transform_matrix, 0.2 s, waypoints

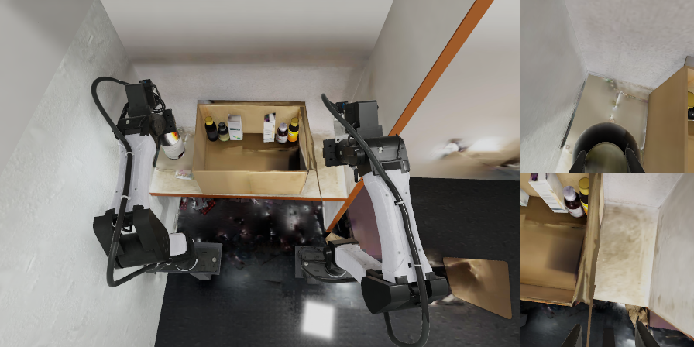R 247 -188 643, 55 9 -83, 16 -99 0, 36. L 359 311 603, 66 18 -72, 26 -97 0, 25. Camera -154 -14 1269, 46 3 -89, 4 -100 -1
right matrix: 0.822 0.164 0.546 0.247 0.134 -0.986 0.095 -0.188 0.554 -0.005 -0.833 0.643; gripper: 0.036
left matrix: 0.700 0.260 0.665 0.359 0.186 -0.966 0.182 0.311 0.689 -0.004 -0.725 0.603; gripper: 0.025

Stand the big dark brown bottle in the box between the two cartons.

right matrix: 0.821 0.163 0.547 0.248 0.133 -0.987 0.094 -0.188 0.555 -0.005 -0.832 0.643; gripper: 0.035
left matrix: 0.647 0.245 0.722 0.364 0.162 -0.970 0.183 0.314 0.745 -0.002 -0.667 0.653; gripper: 0.000
